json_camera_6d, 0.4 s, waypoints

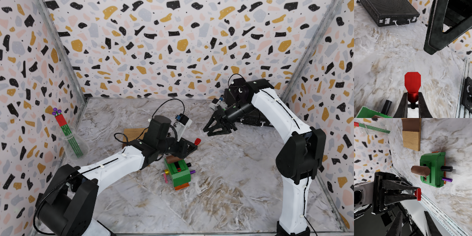R 119 45 786, -78 55 29, 59 51 62, 29. L 61 109 798, 79 5 61, 58 24 -78, 14. Camera 848, 3 -66 -75
{"right": {"position": [0.119, 0.045, 0.786], "rotation": [-0.192, -0.659, 0.728, 0.593, 0.513, 0.621], "gripper": 0.029}, "left": {"position": [0.061, 0.109, 0.798], "rotation": [0.188, -0.969, -0.158, 0.578, 0.239, -0.780], "gripper": 0.014}}

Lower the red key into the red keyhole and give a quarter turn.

{"right": {"position": [0.120, 0.046, 0.787], "rotation": [-0.191, -0.655, 0.731, 0.596, 0.514, 0.617], "gripper": 0.028}, "left": {"position": [0.063, 0.104, 0.793], "rotation": [0.186, -0.967, -0.175, 0.570, 0.251, -0.782], "gripper": 0.000}}
